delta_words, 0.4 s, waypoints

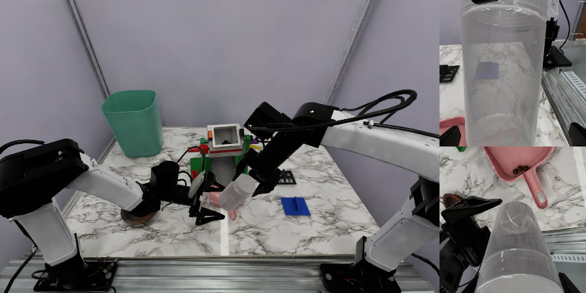R 76 419 339, -46 89 2, 79 42 -44, 62. L 12 505 340, 98 19 -7, -7 -1 -100, 94. Camera 636, 1 64 77, 100 -1 0

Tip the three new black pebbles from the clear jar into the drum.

R right 88 down 60 away 10 tipnear 3 cw 5 tipright 26 close 11 L left 19 up 8 away 2 tipright 1 open 1
